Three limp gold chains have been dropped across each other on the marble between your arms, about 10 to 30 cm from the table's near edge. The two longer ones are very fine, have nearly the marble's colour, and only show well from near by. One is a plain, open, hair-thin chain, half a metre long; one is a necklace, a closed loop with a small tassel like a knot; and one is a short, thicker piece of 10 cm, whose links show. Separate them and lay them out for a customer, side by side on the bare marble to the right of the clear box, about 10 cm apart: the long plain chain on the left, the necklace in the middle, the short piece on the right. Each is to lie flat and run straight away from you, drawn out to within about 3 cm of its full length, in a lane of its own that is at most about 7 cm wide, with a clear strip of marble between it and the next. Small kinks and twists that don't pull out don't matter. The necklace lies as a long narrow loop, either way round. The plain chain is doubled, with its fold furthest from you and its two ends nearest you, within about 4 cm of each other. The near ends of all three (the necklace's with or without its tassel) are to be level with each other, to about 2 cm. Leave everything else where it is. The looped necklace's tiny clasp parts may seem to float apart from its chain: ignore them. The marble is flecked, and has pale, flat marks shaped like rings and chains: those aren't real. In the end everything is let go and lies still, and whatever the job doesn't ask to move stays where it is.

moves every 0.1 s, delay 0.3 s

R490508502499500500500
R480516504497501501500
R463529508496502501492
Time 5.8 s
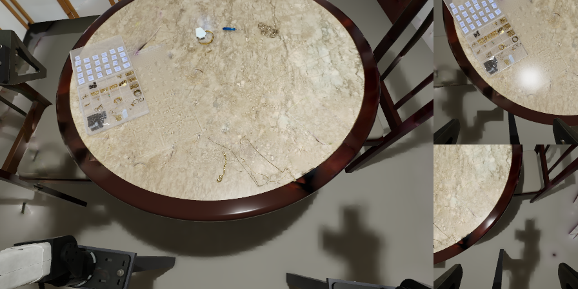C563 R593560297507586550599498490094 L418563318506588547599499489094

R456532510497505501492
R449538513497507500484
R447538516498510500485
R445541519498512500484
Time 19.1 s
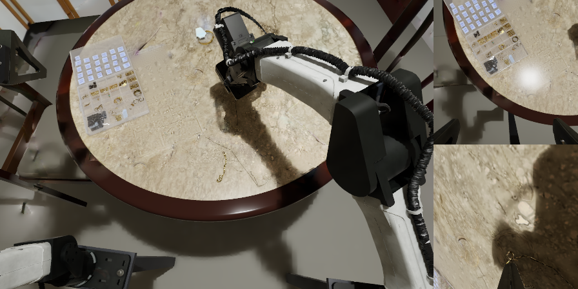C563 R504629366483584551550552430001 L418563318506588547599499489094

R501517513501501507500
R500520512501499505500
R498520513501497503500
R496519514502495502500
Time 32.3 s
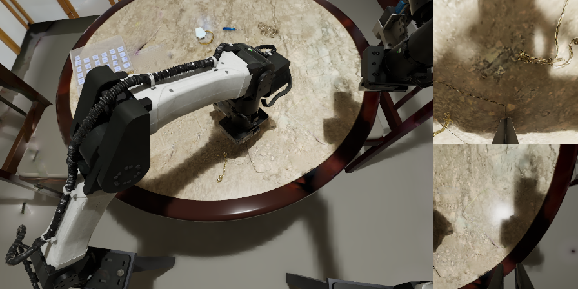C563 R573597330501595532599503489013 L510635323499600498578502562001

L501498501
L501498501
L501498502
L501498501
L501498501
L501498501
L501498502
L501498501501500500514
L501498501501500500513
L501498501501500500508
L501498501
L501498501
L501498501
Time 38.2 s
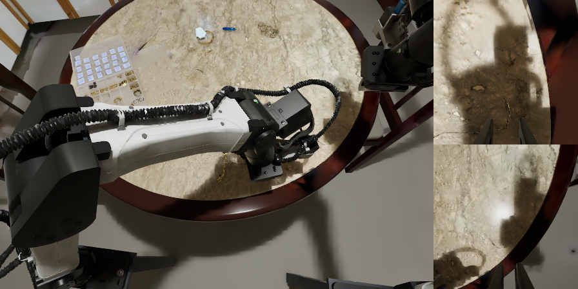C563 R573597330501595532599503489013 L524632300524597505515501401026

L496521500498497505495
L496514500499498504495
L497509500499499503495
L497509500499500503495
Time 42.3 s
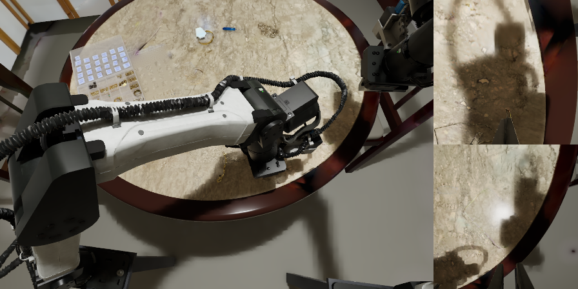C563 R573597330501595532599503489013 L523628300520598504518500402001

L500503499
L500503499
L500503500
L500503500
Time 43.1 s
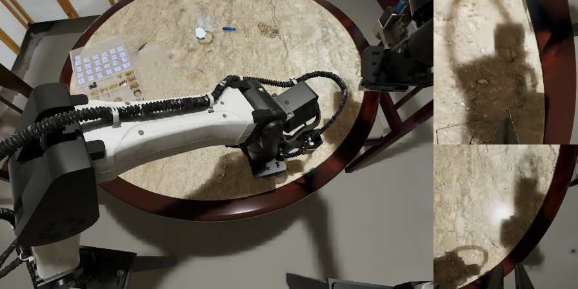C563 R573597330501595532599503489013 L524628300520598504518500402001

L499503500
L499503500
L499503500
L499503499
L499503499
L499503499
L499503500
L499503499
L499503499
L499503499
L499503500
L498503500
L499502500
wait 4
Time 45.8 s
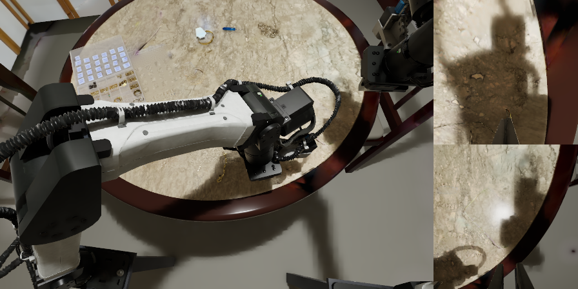C563 R573597330501595532599503489013 L520631299517599502518499402001

L465458531514500494500
L462462535515500494500
L461466540516500494500
L460468541516500495500
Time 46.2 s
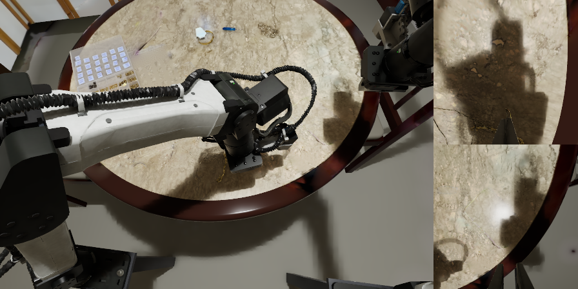C563 R573597330501595532599503489013 L510627304516599504519500402001

L463470546517501495500
L465471548518501495500
L469474552518501495500
L473476555518501496500
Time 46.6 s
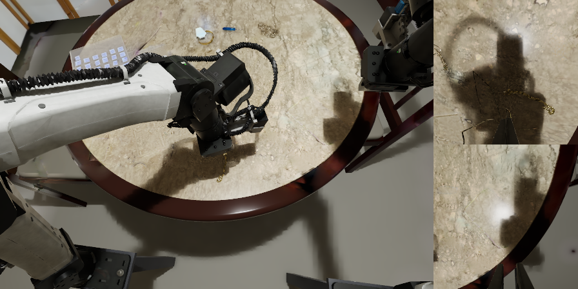C563 R573597330501595532599503489013 L496622313518598511522506403001

L480479559518502496500
L485482562518502496500
L492487566518502496500
L498492571518501497500
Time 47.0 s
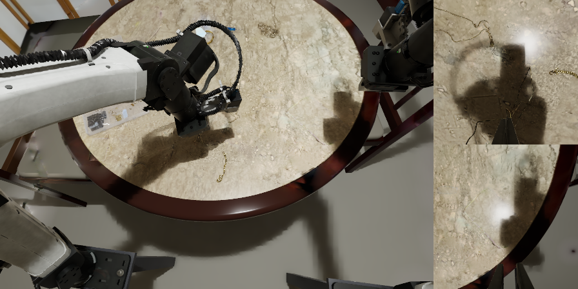C563 R573597330501595532599503489013 L484621326520596519523514404001

L505495572518500496500
L508495572518498495500
L511494572515488491500
L512494572513479487500
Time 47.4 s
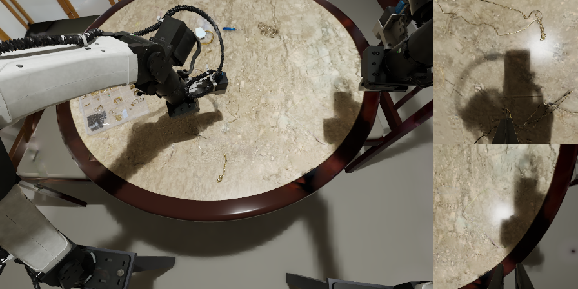C563 R573597330501595532599503489013 L479623342521594528523522405001

L514494572509466481500
L514494570506457476500
L514493568504453474500
L512492565504452473500
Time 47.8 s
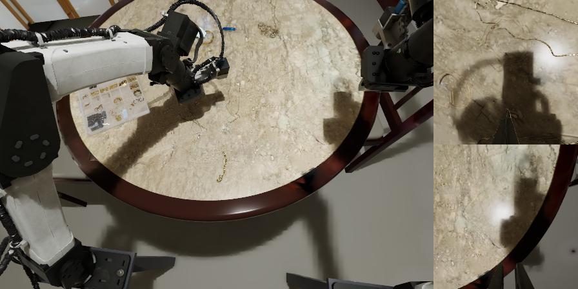C563 R573597330501595532599503489013 L482629359523591535534527410001

L510489559503456474500
L507487555504459475500
L504484549504466479500
L502486544504471482500
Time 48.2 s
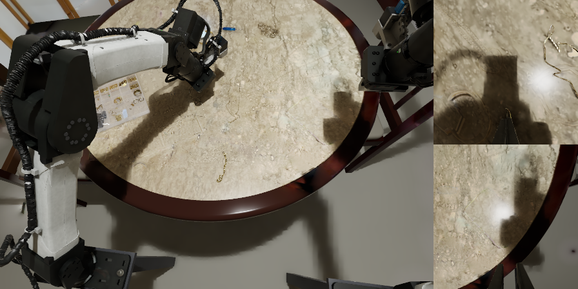C563 R573597330501595532599503489013 L486634374526587542570514430001

L501486539505477486500
L500487535505482489500
L499488531506485492500
L497489529506488494500
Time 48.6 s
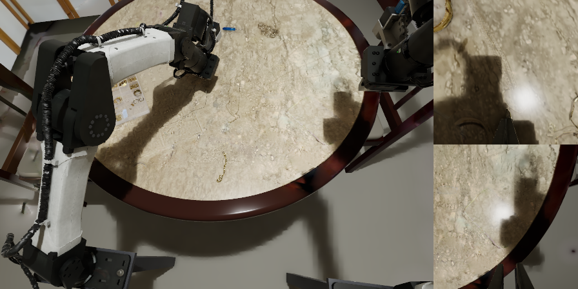C563 R573597330501595532599503489013 L489634385528583549588498453001

L496489524505490496500
L495490521505491497500
L494490517504493498500
L494490514504494499500
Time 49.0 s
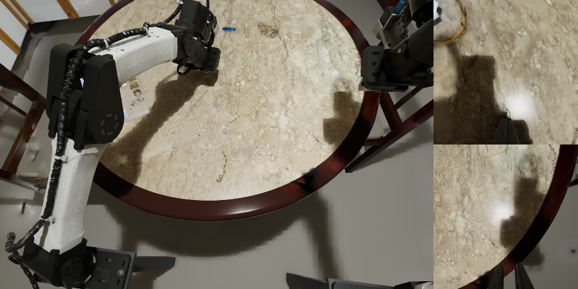C563 R573597330501595532599503489013 L490634391529580552592492462001

L494490513504494500500
L494490512504494500500
L494490512504494500500
L494491510504495500500
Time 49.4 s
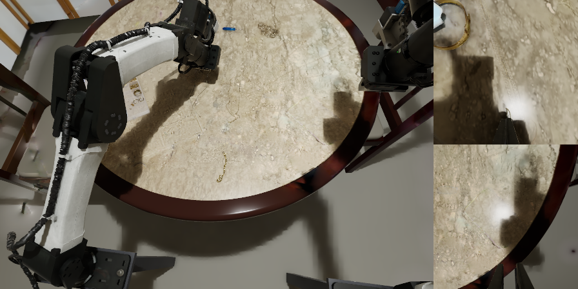C563 R573597330501595532599503489013 L491634393529580553593491464001

L496492508503497500500
L498494505
L501494504
L501497501
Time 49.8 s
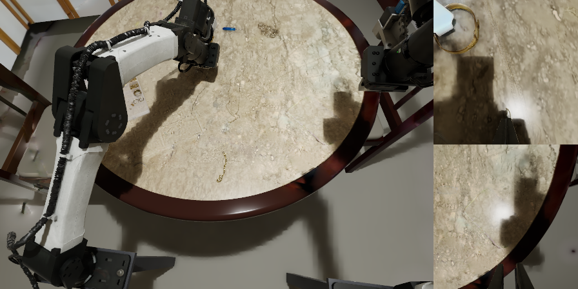C563 R573597330501595532599503489013 L489633394526579555594492467001

L502498501
L502498500
L502498500
L502498500
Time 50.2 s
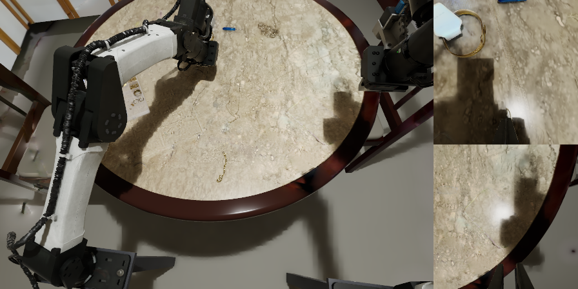C563 R573597330501595532599503489013 L489632396525578557595492469001

L502498500
L502499500
L502498500
L501499500
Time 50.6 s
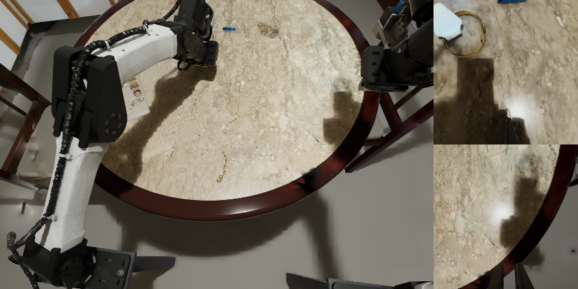C563 R573597330501595532599503489013 L489632396525578557595492469001

L501499501
L501499500
L501499500
hold
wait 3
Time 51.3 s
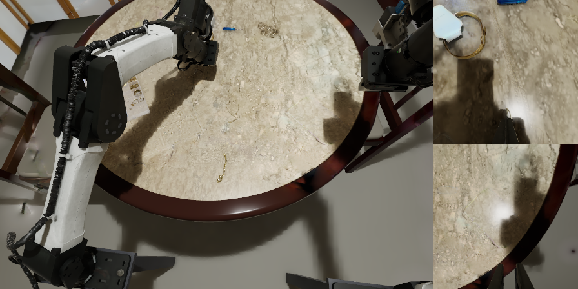C563 R573597330501595532599503489013 L489631396526578557595492468001

hold
hold
hold
hold
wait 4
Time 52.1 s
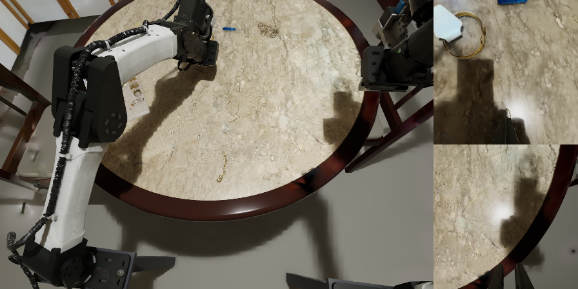C563 R573597330501595532599503489013 L489632396526578557595492468001

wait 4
L500498500500497500500
L500498500500495499500
L498499501500487499500
L495499501500480499500
L495498501501474498500
L497498500502471498500
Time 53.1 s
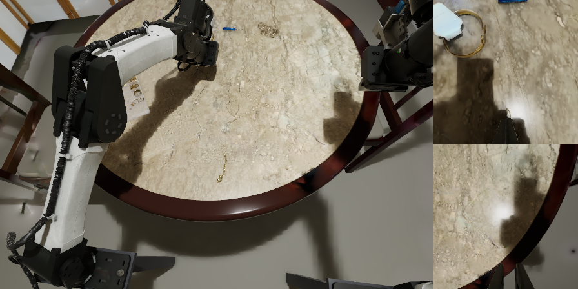C563 R573597330501595532599503489013 L488632396525578557595492470001

L496499500503470498500
L494499501504470498500
L492500502504475498500
L491502503503480499500
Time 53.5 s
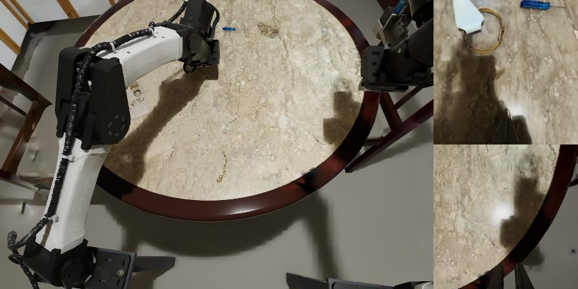C563 R573597330501595532599503489013 L488632396514577562599490490001

L492503503502486500500
L494503503501491501500
L497504502501494501500
L499505501500496501500
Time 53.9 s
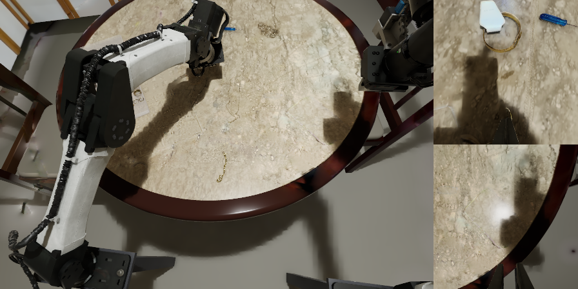C563 R573597330501595532599503489013 L487630396503575566599487510001

L499505501500496502500
L500506501500497502500
L499508498
L498510496497500502500
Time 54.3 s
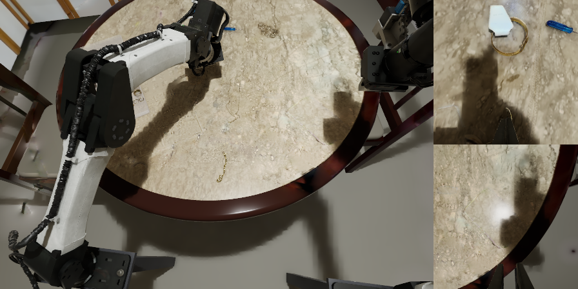C563 R573597330501595532599503489013 L486630397500574568598486514001

L498508496497500501500
L498505498
L499502499
hold
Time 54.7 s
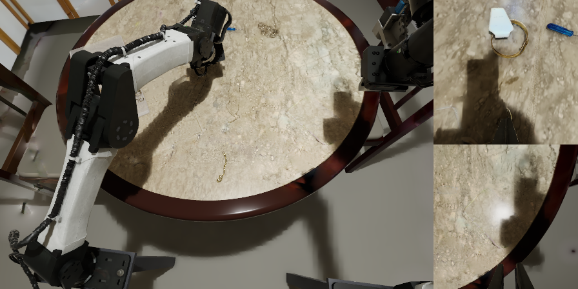C563 R573597330501595532599503489013 L486630397498573568598487516001

hold
L500498501
L500498501
L500498501
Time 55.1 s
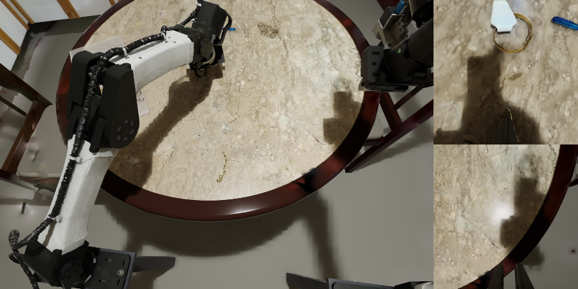C563 R573597330501595532599503489013 L486632396497574567598488517001

L500498501
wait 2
L501498501
R489503496499499500500 L501499501501501500514
R479506493498497500500 L501499501501501500513
R462512488497496499500 L502499500501501500507
R449517484496494498500 L501499500
R439519481496494497500
R437519482497494496500
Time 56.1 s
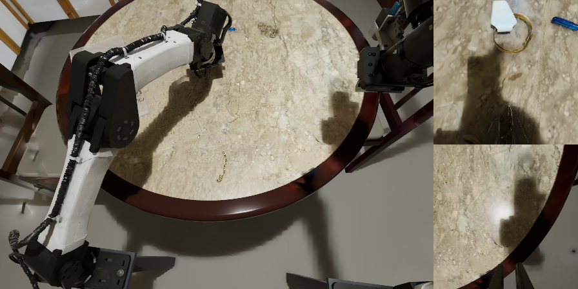C563 R570598329500595531600503491013 L486632396497574567598488517013

R435520482497495496506 L500487500502501499500
R435525482496495496506 L500476500504501498500
R436531483494496495506 L491462491502503499500
R436532484494496495500 L483444483500505499500
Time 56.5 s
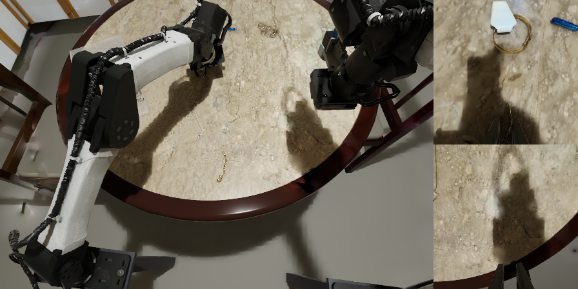C563 R548603323497597526600503503014 L486632396498574567598488517013

R436529486496496496500 L471427473498509500506
R435525487497496497500 L459419466495511501506
R442524489498496497500 L449427457490512503507
R449526491498497497500 L447441450486514504500
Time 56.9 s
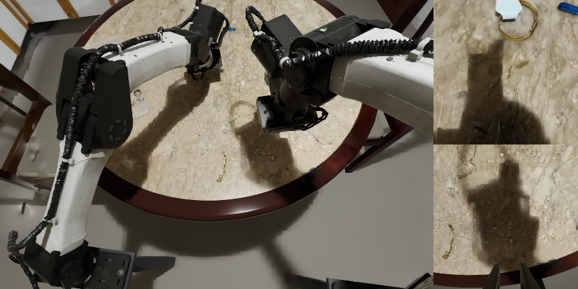C563 R525612315497598518599500514020 L484630392499577564598490514015

R463523493498498497500 L450455443483516505506
R472519496499499497500 L452463437481517505500
R484511499 L458466439481516505505
R493506501 L462467443483516504500
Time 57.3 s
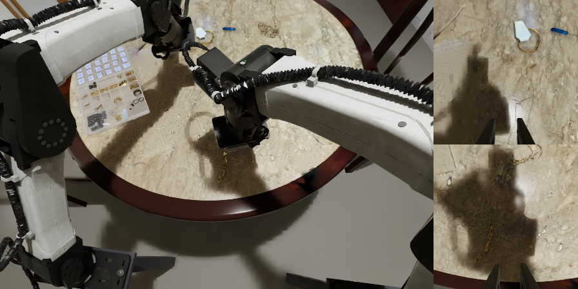C563 R505620310497599514597500522020 L468607383503579561599491507023

R498504502 L470473450485514503500
R499503503 L477476457488512501500
R499503503 L488479468492509500500
R499503503 L495481477495506499500
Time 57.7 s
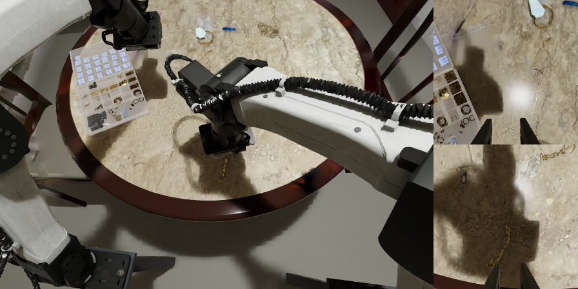C563 R500623309497599512597500524020 L454597371506587549600496496028

R500504502 L500481483498505499500
R501503500 L500480487499503499500
R501502500 L500479489
L500479490
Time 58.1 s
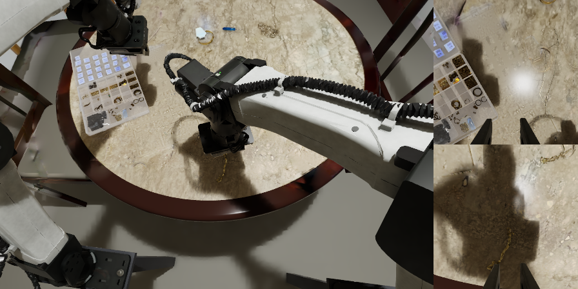C563 R499623310497599513597500523020 L450597364507591540599496490029

L500482492
L499488494
L499495497
L499502499
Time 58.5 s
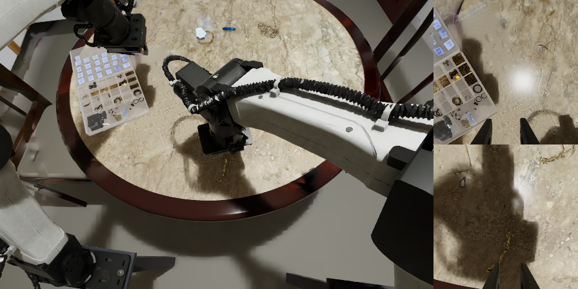C563 R499624310499599514597498523020 L450594363508591540599496488029

L499504500
L499503501
L499503501
L499503501
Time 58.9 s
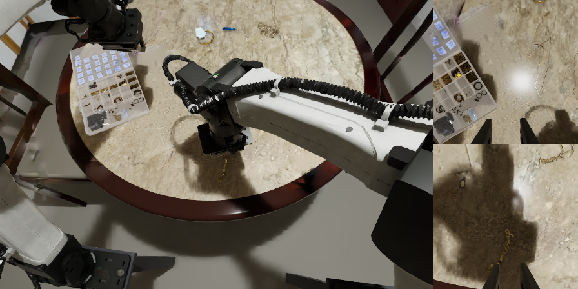C563 R499624310499599514597498523020 L450591361510591540599495487029

L500503501
L500503501
L500503501
L500503501
L500503501
R500512501499502500506 L500502501
R499524502499503500506 L500503501
R499530502499503500505 L500502501
R501531501500503501500 L500502501
R502527499 L500502501
R501523500 L500502501
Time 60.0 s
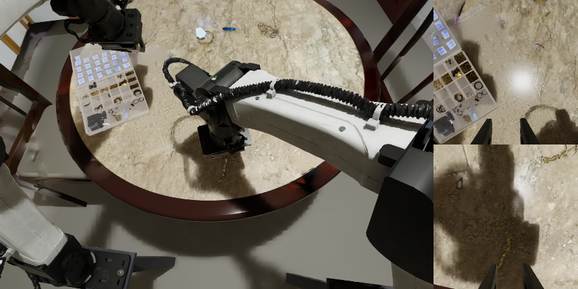C563 R499627310500599513598498522025 L449591361509591540599495487029

R500521501 L500502501
R500522501 L500502501
R502518499 L500502501
R502513499 L500502501
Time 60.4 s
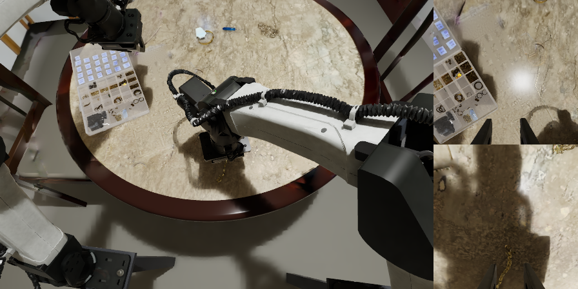C563 R499634310500599513598498520027 L449591361509591540599495487029

R503510498 L500502501
R503509498 L500502501
R503510498499501500495 L500502501
R503510498499501500495 L500502501
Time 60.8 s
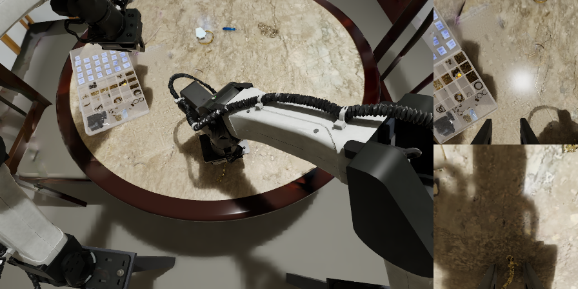C563 R498636310499599514598498520027 L449591361509591540599495487029

R503510498499501500495 L500502501
R504509498499501499495 L500502501
R504509498499501499495 L500502501
R505509498499501499495 L500502501
R505509498499501499495 L500502501
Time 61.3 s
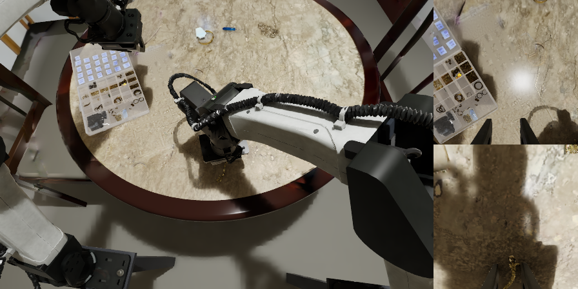C563 R498636310498599514598499520021 L449591361509591540599495487029

R506509497498501498495 L500502501
R505509497498501498495
R505509496498500498495
R505509496498500498495
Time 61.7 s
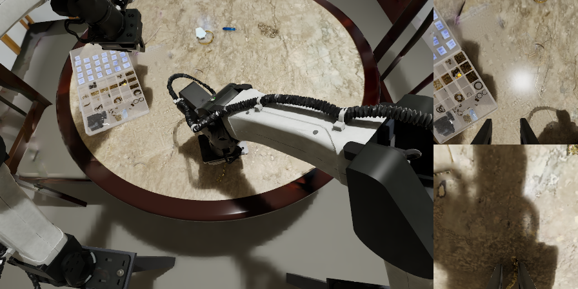C563 R497636311498599515598499520015 L450591361509591540599495487029

R505509496498500498495
R506506495497500498495
R507506496497500498500
R506506494497500498500
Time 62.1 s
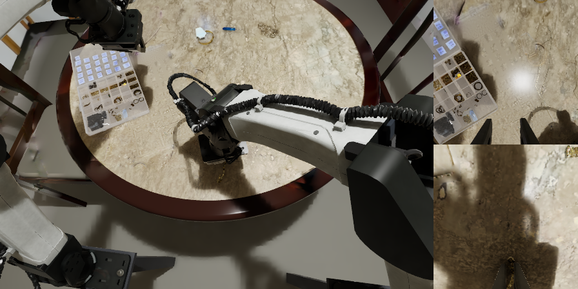C563 R497636311498599516598499520006 L450591362509591540599495487029

R506506494497500497500
R507506495497500497500
R506506495497500497500
R506506495497500497500
R506500495497500497500
R506494495497500497500
R506489495497500498500
R506485495497500498500
R506481495497500498500
R506477495497500498500
R505477496497500498500
R503477498
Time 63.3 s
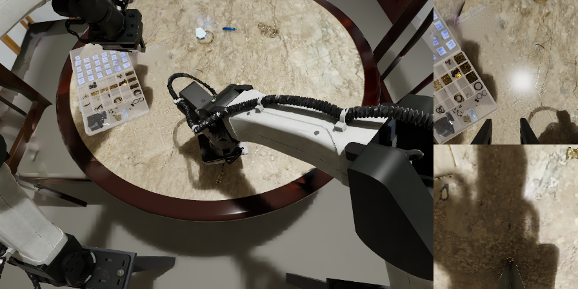C563 R497636311497599516598500520001 L450591362509591540599495487029

R500478501
R498479503
R497479504
R497479504
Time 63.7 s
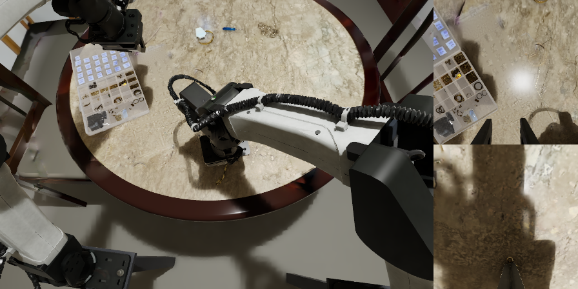C563 R499636309500599513598497520001 L450591362509591540599495487029

R498482503
R500487501
R500490500
R500492501
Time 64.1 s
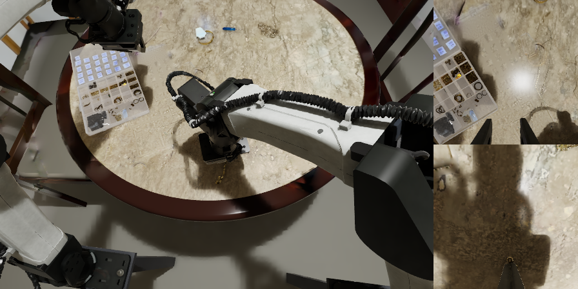C563 R498633310500599513598497520001 L450591362509591540599495487029

R499492502
R498492502
R497492502
R497493501
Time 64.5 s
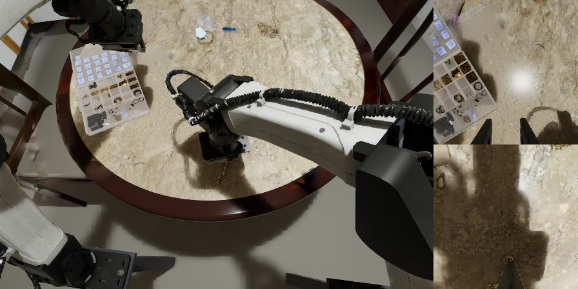C563 R499633309501599512598497519001 L450591362509591540599495487029

R497495501
R498498500
hold
R499502500
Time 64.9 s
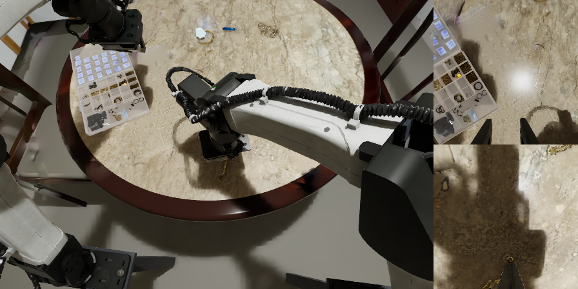C563 R499631310500599513598497519001 L450591362509591540599495487029

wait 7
R501500501500502500500
R503500501500504500500
R508497503500509501500
R512495505500514502500
R519494508500520503500
R523494508499524504500
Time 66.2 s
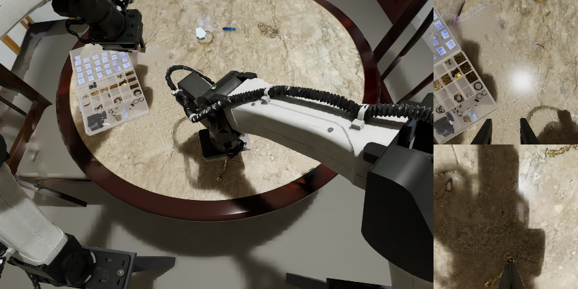C563 R499630310500599513598498518001 L450591362509591540599495487029

R528497508499526504500
R530500509498527504500
R534502511499526504500
R536502514499525504500
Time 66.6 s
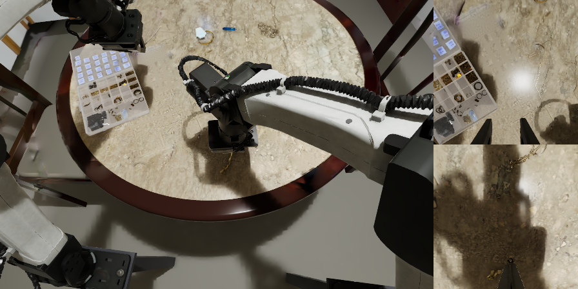C563 R504628313499599513600501502001 L450591362509591540599495487029

R538502518499519503500
R538502522500514503500
R534505526500504501500
R530507529500495500500
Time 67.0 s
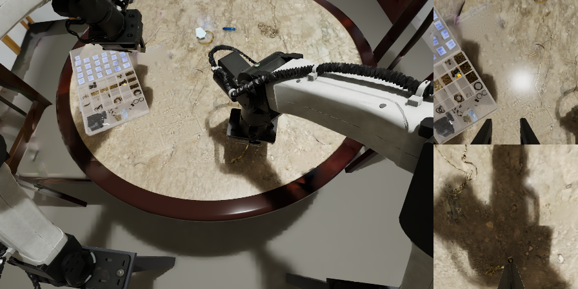C563 R515628318499599512597504477001 L450591362509591540599495487029

R520511533500484498500
R513515538500476497500
R507523535498473495500
R505527528496472494500
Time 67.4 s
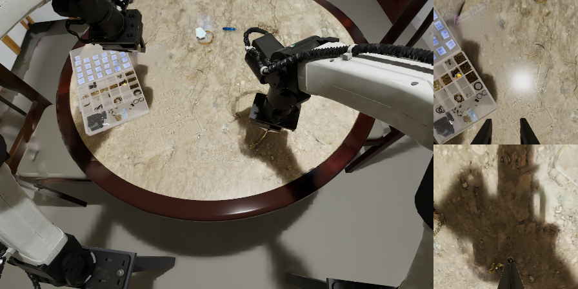C563 R527627327498599515595506470001 L450591362509591540599495487029

R504524522495476494500
R504521518495480495500
R504520514494484496500
R505521510493488496500
